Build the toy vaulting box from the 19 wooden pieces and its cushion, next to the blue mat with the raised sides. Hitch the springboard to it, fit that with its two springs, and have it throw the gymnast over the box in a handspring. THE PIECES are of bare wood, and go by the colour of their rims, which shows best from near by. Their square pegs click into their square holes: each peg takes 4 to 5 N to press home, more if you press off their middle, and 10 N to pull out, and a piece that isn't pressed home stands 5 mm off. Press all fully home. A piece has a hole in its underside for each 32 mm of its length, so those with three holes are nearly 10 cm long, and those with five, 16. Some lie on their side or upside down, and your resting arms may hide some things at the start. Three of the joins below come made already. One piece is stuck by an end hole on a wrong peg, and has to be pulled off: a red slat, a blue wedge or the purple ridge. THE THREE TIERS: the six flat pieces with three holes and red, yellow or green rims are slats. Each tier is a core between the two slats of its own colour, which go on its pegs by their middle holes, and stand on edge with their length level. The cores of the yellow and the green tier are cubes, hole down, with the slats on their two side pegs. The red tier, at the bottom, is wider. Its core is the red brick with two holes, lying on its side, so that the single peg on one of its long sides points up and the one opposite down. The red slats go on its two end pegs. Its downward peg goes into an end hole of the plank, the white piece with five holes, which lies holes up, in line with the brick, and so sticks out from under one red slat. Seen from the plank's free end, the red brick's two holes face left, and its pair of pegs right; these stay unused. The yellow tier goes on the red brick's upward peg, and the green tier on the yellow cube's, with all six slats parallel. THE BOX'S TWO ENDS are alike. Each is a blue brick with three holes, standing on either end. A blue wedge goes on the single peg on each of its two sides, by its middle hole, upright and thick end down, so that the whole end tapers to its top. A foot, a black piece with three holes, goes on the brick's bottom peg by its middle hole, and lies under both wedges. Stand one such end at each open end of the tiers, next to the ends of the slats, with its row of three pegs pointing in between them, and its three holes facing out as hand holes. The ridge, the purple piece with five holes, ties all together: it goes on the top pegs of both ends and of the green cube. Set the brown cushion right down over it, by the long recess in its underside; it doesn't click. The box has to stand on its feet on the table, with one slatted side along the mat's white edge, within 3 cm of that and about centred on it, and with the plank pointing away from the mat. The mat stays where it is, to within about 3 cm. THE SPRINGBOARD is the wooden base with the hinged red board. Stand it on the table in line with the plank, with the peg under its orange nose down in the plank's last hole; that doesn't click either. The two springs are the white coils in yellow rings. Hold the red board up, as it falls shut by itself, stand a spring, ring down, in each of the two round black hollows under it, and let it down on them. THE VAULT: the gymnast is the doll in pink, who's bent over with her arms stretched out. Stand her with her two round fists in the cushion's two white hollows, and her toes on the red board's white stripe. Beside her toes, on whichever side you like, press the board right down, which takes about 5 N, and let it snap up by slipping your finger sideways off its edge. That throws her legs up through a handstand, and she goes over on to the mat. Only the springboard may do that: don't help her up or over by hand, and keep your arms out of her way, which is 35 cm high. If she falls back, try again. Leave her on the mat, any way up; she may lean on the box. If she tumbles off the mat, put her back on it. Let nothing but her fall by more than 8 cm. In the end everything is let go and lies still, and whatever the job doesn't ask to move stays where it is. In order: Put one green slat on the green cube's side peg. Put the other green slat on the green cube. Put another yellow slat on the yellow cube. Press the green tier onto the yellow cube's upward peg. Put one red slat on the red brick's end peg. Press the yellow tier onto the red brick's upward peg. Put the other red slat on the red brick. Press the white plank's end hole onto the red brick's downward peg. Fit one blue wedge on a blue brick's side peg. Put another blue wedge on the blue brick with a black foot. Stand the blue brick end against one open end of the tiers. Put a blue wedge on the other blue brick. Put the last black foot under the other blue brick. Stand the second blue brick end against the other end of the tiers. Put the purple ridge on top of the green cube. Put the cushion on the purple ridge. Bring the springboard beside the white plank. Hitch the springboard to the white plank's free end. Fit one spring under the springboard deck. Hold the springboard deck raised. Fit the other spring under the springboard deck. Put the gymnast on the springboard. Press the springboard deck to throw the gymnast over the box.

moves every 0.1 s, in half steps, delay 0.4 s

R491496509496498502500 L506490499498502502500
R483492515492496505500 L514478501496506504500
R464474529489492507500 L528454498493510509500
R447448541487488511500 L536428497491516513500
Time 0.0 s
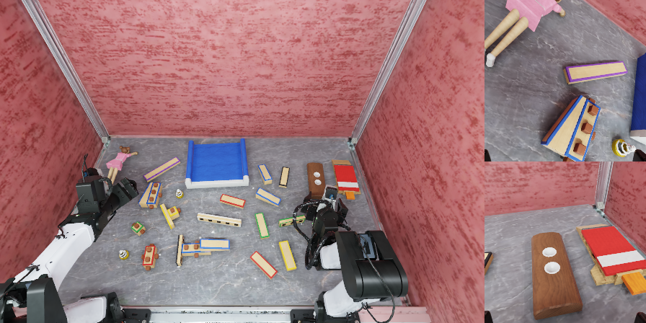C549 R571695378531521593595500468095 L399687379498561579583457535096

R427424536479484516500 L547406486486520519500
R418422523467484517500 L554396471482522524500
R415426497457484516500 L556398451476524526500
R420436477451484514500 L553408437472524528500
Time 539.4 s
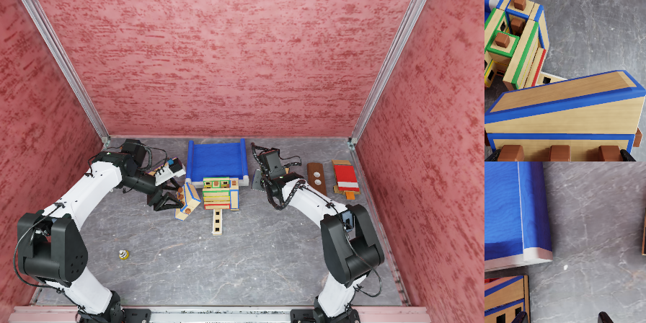C549 R519695395490577563597523488047 L451677367572570501525476406077

R574520524512518475500 L489506489497496506490
R568520518508518477500 L496506494
R562518517506518479500 L498506498
R558514515506516481500 L498506498
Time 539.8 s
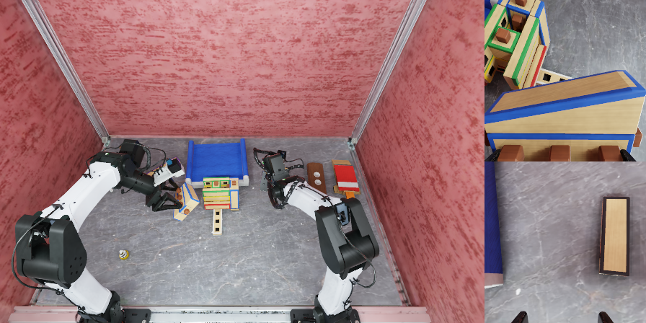C549 R528701399503575566598511482047 L449677366570571502527476407077

R555514511506516481500 L498506498
R553516508505514484500 L498504498
R551518506505514484500 L498506498
R551520506505514486500 L498504498
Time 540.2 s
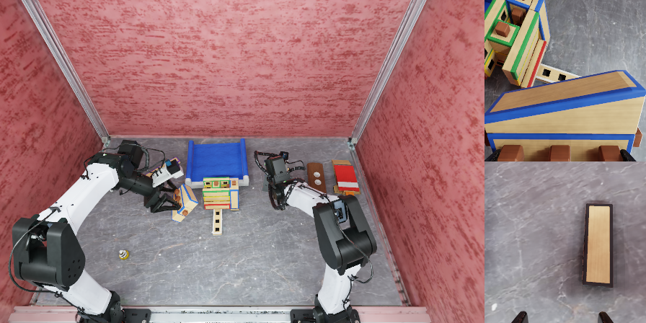C549 R532704401508574567598507480047 L449677366569572502528476407077

R549516506503514486500 L498504498
R547510506503514488500 L498504498
R545504506503514488500 L498504498
R543500506505514488500 L498504500
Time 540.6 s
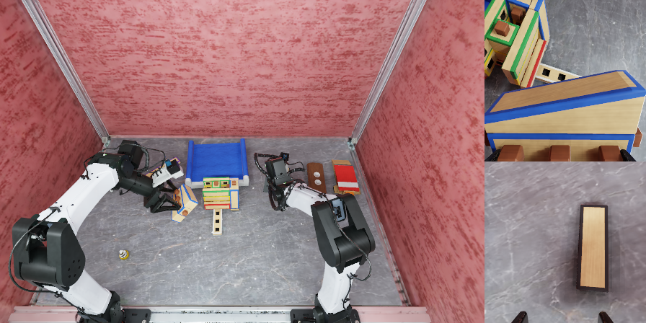C549 R533706401510573568598505480047 L449677366569572502528476407077

R543500506505514488500 L498504500
R543502506503514488500 L500504500
R543502504503514488500 L500504498
R543504504503514488500 L500504500
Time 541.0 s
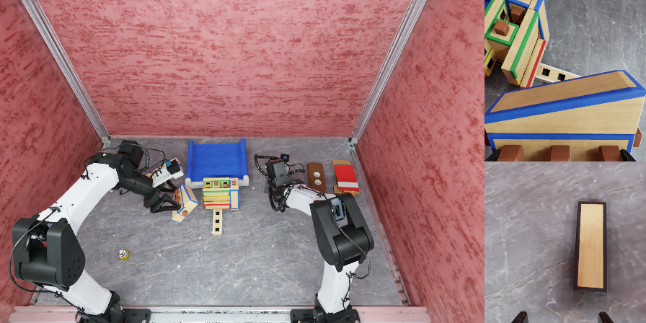C549 R533707401511573568598505479047 L449677365569572502528476407077

R543502504503514488500 L500504500
R543502504503514488500
R543502504503514488500 L500504500
R543502504503514488500 L500504500
R543504504503512488500
R536504503501512490500
R526504500501508492500
R518502498501506494500
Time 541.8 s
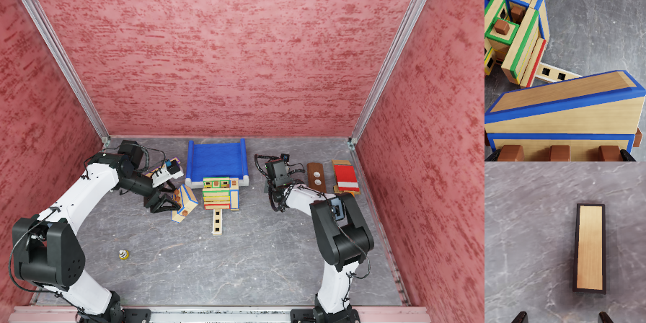C549 R534707401512572568598504478047 L449677365569572502528476407077

R516502499501506494500
R516502499499504494500
R514500499499504494500
R514500499500504496500
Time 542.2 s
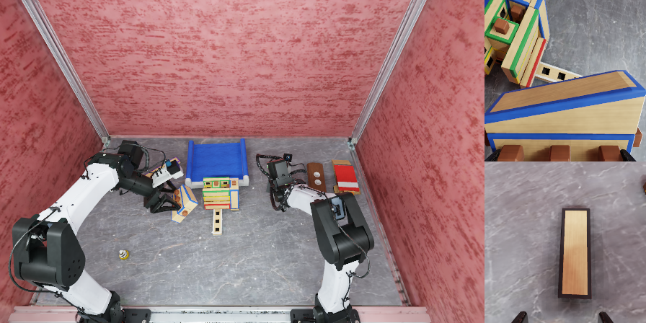C549 R537707402515572568597502476047 L449678365569572502528476407077

R514500499500504496500
R514500499502504496500
R514500499500504496500
R514500499500504496500
R514500499500504496500
R514500499500504496500
R516506505500506496500
R517512509500506496500
R515518513500504496500
R512518519
R508514525
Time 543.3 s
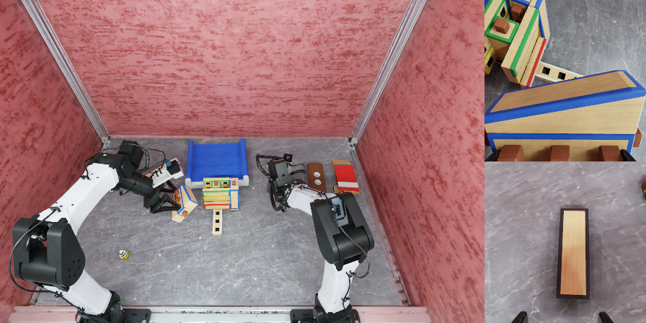C549 R538708402516571568597502475047 L449678365569572502528476407077

R507510530506502499500
R503508534508502499500
R501502536508502501500
R501496536510500501500
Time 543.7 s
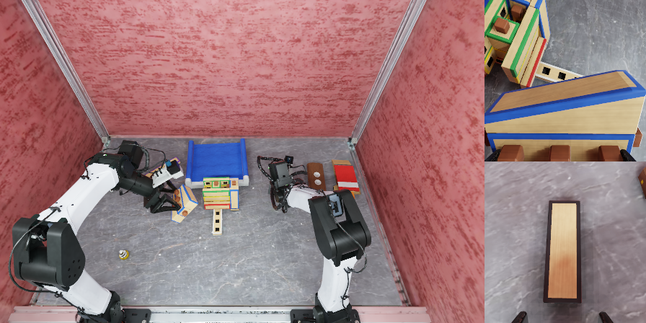C549 R540713402519573566596499474047 L449678365569572502528476407077

R501492532510500501500
R501492530508500501500
R499494530508500501500
R497496530506500501500
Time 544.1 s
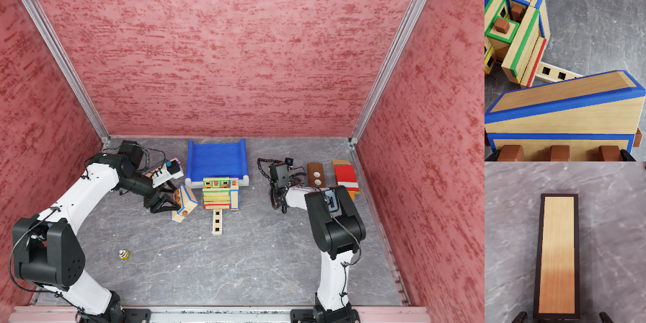C549 R541717404519573565596499473047 L449678365569572502528476407077

R496494526506500501500
R496492524506500501500
R498492518
R499492516
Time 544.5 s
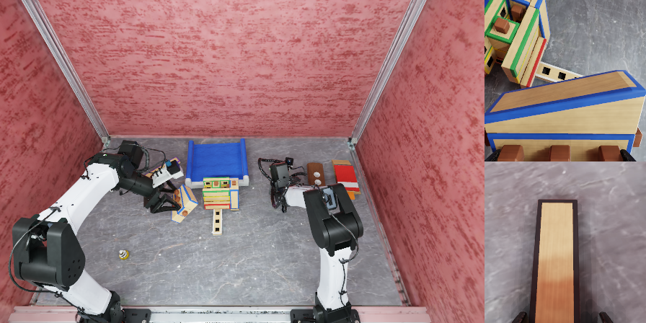C549 R541719406520573566596499473047 L449678365569572502528476407077

R499492514
R499492514
R497492514
R497492514
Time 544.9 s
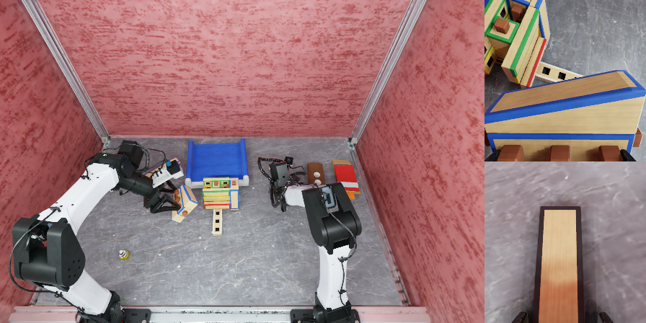C549 R541719408520572567596499473047 L449678365569572502528476407077

R497492512
R497492510
R499492510
R499494508
R498496504
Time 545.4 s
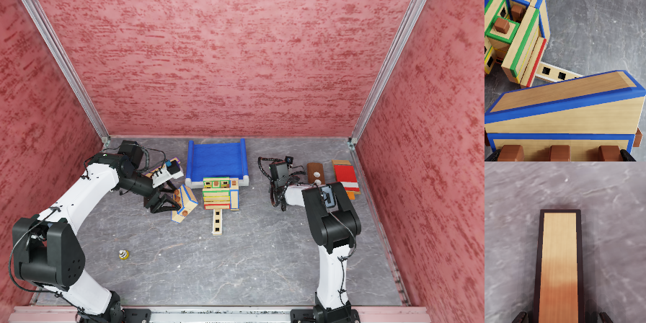C549 R541719408520572567596499472047 L449678365569572502528476407077

R498496504
R498496504
R498496504
R498498502
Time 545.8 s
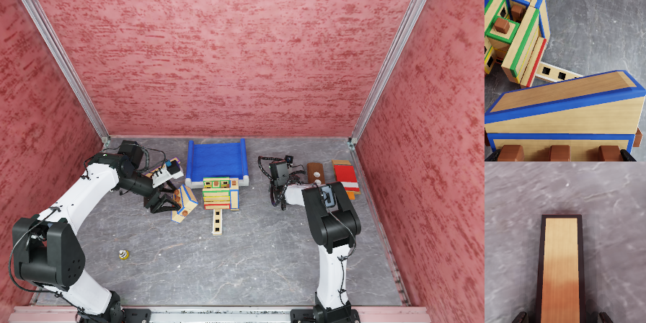C549 R541718409520571568596500472047 L449678365569572502528476407077

R498498502
R498496502
R498498502
R498498502
R498498502
hold
R498498502
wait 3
R498498502500500500460
R498498500500500500460
R498500500500500500470
R500502498500500500470
R500500498500500500470
hold
hold
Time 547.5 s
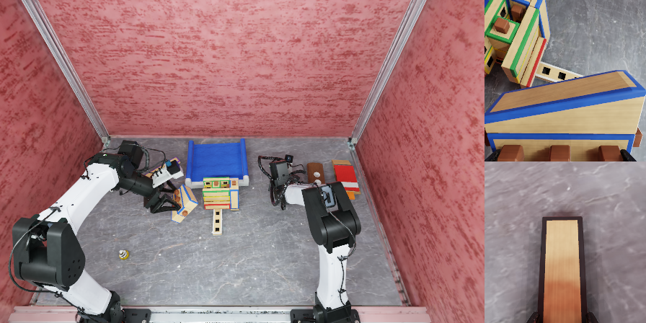C549 R541718410520571568596500472030 L449678365569572502528476407077

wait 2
R500488498
R500474498
R498448498
R496420496
R487396485508500503490 L506494505498498500490
R477382470515500507490 L513490511494496499490
R474390460517502509490 L515484515494494499490
R465420439519502512490 L528472524490490497490
